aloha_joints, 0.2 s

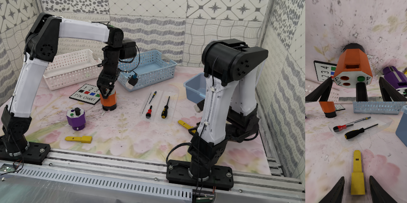R joints -44 91 19 -28 -62 -101, 198 -292 26, 55 68 -48, 77 -64 -2, 47. L joints -40 123 105 -80 -9 46, 307 81 90, -4 20 -98, -100 -7 2, 85. Camera -486 -237 638, 80 13 -59, 16 -99 0
[-0.699, 2.147, 1.827, -1.395, -0.149, 0.798, 0.91, -0.769, 1.591, 0.338, -0.489, -1.077, -1.763, 0.50]

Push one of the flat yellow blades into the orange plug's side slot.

[-0.695, 2.164, 1.804, -1.346, -0.147, 0.787, 0.92, -0.772, 1.640, 0.310, -0.381, -1.078, -1.746, 0.51]
